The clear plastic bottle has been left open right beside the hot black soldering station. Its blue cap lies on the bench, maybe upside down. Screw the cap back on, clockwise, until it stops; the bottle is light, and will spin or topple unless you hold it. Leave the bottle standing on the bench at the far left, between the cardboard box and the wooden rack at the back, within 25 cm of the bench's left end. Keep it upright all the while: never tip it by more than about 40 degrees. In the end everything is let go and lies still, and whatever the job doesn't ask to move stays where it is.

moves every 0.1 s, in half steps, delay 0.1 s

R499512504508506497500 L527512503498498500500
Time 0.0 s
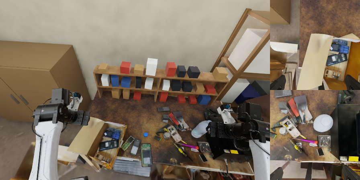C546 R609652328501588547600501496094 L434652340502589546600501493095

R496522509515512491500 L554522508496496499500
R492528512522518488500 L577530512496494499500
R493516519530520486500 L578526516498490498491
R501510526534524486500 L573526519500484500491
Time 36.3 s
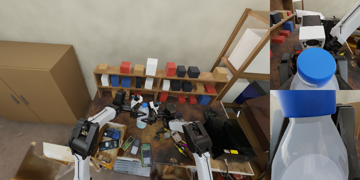C546 R515685370400496491491511599093 L525675371597522499501493400063

R498492502 L489486504
R498490502507500503500 L490486502
R529488505509514503500 L469486506500496498500
R559488510509528503500 L449486509499494496500
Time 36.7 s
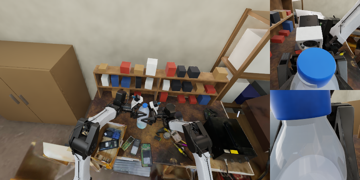C546 R515685369400496492491513599094 L526676371597522499500493400063

R569488508511532502500 L445486508499494496500
R583468520517540503500 L433484522499490496500
R583458521523542502500 L435472532501486496500
R572460515523538502500 L443468531503488495500
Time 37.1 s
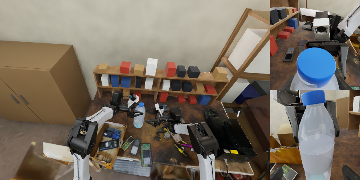C546 R526688370400498506506519598094 L519678375597523504506492401063

R545464514523526502500 L445468543503482495500
R521468513521514502500 L448468558503478493500
R505474507518508501500 L446468575503472495500
R501476504516504501500 L458470562503476495500
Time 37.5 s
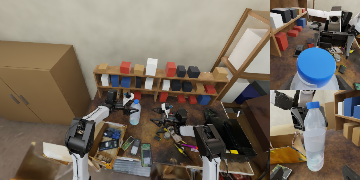C546 R533687372402498519518516597094 L511677381596523513515492401063

R500476502516504501500 L451476564503472495500
R500476502516504501500 L443482565501468496500
R502476502516504501500 L437484568501466496500
R500476500516504501500 L420490563501458496500
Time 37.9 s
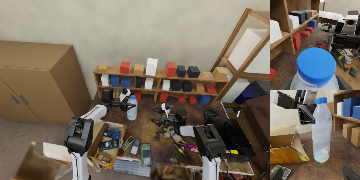C546 R533686372402497519519515597094 L505676390594522525527494404063

R500476500514502501500 L410494553501456496500
R500476500514502501500 L420494539499460496500
R500476500514502499500 L412480528503460495500
R500476500514502499500 L407460523509458496500
